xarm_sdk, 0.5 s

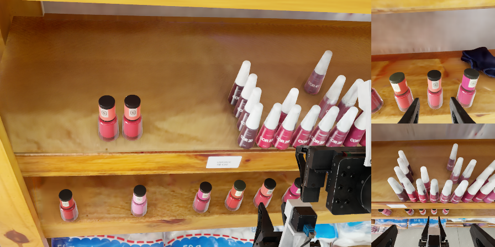R 276 -270 307, 84 2 -54, 1 -100 -1, 95. L 328 -269 59, 100 -1 -8, -1 -100 -3, 40. Camera 0 -7 704, 63 -15 -77, -10 -99 11
right.set_servo_cartesian([276.3, -270.0, 306.6, -178.7, -57.6, -0.3])
right.set_gripper_position(849)
left.set_servo_cartesian([328.3, -268.5, 59.0, -158.2, -85.3, -22.4])
left.set_gripper_position(363)

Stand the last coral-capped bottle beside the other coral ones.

right.set_servo_cartesian([276.4, -270.0, 306.7, -178.7, -57.7, -0.3])
right.set_gripper_position(850)
left.set_servo_cartesian([329.8, -268.6, 58.9, -161.3, -85.5, -18.9])
left.set_gripper_position(376)
